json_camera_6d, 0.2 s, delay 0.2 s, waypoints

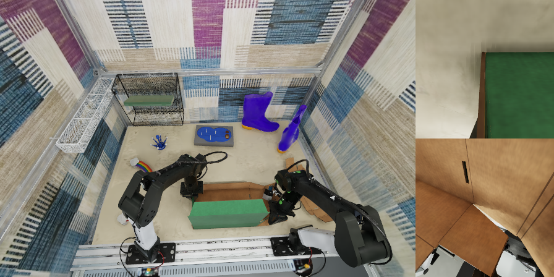R 270 356 749, -41 84 36, 89 27 37, 0. L -68 289 844, 5 80 60, 100 -6 -1, 8. Camera 878, -1 -63 -77
{"right": {"position": [0.270, 0.356, 0.749], "rotation": [-0.212, -0.473, 0.855, 0.887, 0.273, 0.372], "gripper": 0.000}, "left": {"position": [-0.068, 0.289, 0.844], "rotation": [-0.025, -0.598, 0.801, 0.998, -0.056, -0.010], "gripper": 0.008}}

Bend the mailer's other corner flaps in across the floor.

{"right": {"position": [0.251, 0.314, 0.771], "rotation": [-0.235, -0.490, 0.840, 0.869, 0.282, 0.407], "gripper": 0.000}, "left": {"position": [-0.068, 0.288, 0.843], "rotation": [-0.024, -0.598, 0.801, 0.998, -0.056, -0.011], "gripper": 0.000}}
